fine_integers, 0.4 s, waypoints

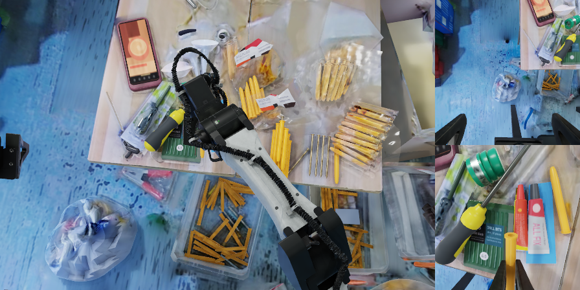R 428 42 72, 31 21 -93, 16 -97 -17, 10. L 274 357 296, 45 1 -89, 2 -100 0, 94. Camera 106 -33 975, 31 4 -95, 13 -99 0
42822,4233,7154,-29031,-1916,-4845,1020,27443,35729,29626,-30521,-330,-7188,9400

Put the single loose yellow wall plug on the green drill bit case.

41704,7341,6105,-28380,822,-3921,0,27439,35727,29627,-30522,-328,-7187,9400
